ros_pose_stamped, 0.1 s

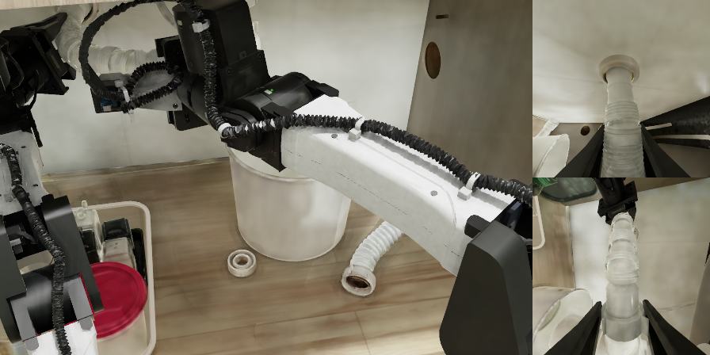R 474 89 412, 93 27 -26, 26 3 96, 52. L 682 246 370, 84 -51 16, -3 24 97, 40. Camera -162 88 772, 74 -13 -65, -17 -98 0
right_pose: {position: {x: 0.4742, y: 0.0895, z: 0.4117}, orientation: {x: 0.489, y: 0.626, z: 0.495, w: 0.353}}
right_gripper: {position: 0.0516}
left_pose: {position: {x: 0.6820, y: 0.2457, z: 0.3701}, orientation: {x: 0.533, y: 0.370, z: 0.308, w: 0.696}}
left_gripper: {position: 0.0404}

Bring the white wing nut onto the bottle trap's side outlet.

right_pose: {position: {x: 0.4801, y: 0.0880, z: 0.4081}, orientation: {x: 0.491, y: 0.628, z: 0.490, w: 0.353}}
right_gripper: {position: 0.0138}
left_pose: {position: {x: 0.6844, y: 0.2494, z: 0.3679}, orientation: {x: 0.531, y: 0.362, z: 0.324, w: 0.694}}
left_gripper: {position: 0.0000}
